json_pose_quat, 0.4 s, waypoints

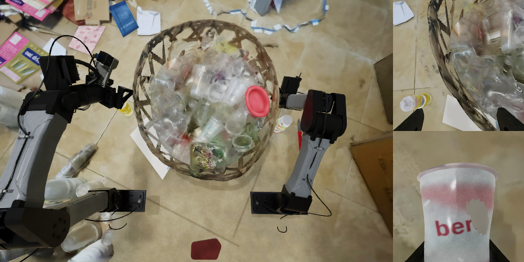R 508 -440 54, 45 -36 -82, -58 -82 4, 56. L 375 263 402, 56 -38 -74, -49 -87 8, 82. Camera 82 2 964, 25 1 -97, 1 -100 -1
{"right": {"position": [0.508, -0.440, 0.054], "rotation": [0.109, 0.910, -0.283, 0.283], "gripper": 0.056}, "left": {"position": [0.375, 0.263, 0.402], "rotation": [0.126, 0.906, -0.222, 0.338], "gripper": 0.082}}

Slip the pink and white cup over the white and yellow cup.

{"right": {"position": [0.528, -0.449, 0.112], "rotation": [0.105, 0.899, -0.283, 0.318], "gripper": 0.054}, "left": {"rotation": [0.126, 0.906, -0.223, 0.338], "gripper": 0.083}}
